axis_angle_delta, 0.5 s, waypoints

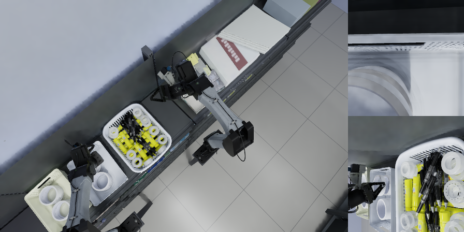R 321 -234 269, 49 69 -53, -2 -60 -80, 92. L 365 186 76, 39 -2 -92, -4 -100 0, 9. Camera 23 -47 1083, 22 -21 -95, -68 -73 0

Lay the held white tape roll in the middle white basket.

right position: 0.0 0.0 0.0; gripper: 9.2
left position: -0.2 -0.1 -1.1; rotation: 0.30 0.96 -0.01 1.7; gripper: 0.0
